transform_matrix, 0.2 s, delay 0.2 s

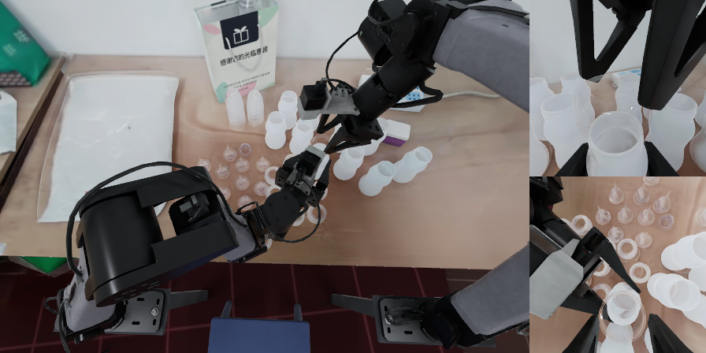R 316 -101 155, -15 50 -85, 98 19 -7, 46. L 308 -94 84, 85 -52 -5, -52 -85 0, 49. Camera 53 5 573, 40 2 -92, 3 -100 -1
right matrix: -0.127 0.980 -0.154 0.316 0.845 0.188 0.501 -0.101 0.520 -0.066 -0.852 0.155; gripper: 0.046
left matrix: 0.044 -0.520 0.853 0.308 -0.027 -0.854 -0.519 -0.094 0.999 0.000 -0.052 0.084; gripper: 0.049

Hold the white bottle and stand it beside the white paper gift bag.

right matrix: 0.188 0.978 0.091 0.335 0.832 -0.208 0.515 -0.098 0.522 -0.021 -0.853 0.202; gripper: 0.030
left matrix: 0.055 -0.503 0.863 0.308 -0.044 -0.864 -0.501 -0.090 0.998 -0.010 -0.069 0.078; gripper: 0.007
